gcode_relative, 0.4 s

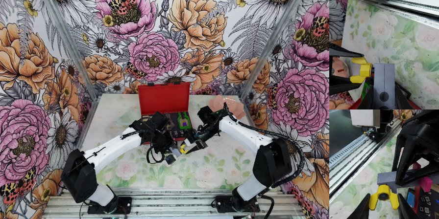R 207 -58 193, -33 75 -58, 84 51 17, 41. L 209 4 183, -2 -62 -79, -37 73 -57, 30. Camera -137 54 881, 65 -1 -76, -1 -100 1

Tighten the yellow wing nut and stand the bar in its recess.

T1 G91 G1 X-0.7 Y0.8 Z-0.9 A-18.4 B22.7 C-25.1 S0.0
T2 G91 G1 X-0.5 Y-0.2 Z-0.2 A0.0 B0.0 C0.0 S0.0
